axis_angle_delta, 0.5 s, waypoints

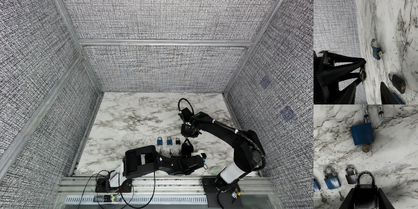R 278 -136 91, 16 2 -99, -21 -98 -6, 32. L 223 -127 91, 93 -22 -29, -28 10 -96, 37. Camera -119 68 887, 64 -1 -77, 0 -100 1

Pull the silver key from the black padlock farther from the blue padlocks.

right position: 0.2 -0.7 -0.8; rotation: -0.97 0.17 -0.17 3.1; gripper: 0.0
left position: 0.4 -0.4 0.1; rotation: -0.17 -0.63 0.76 2.0; gripper: 3.8
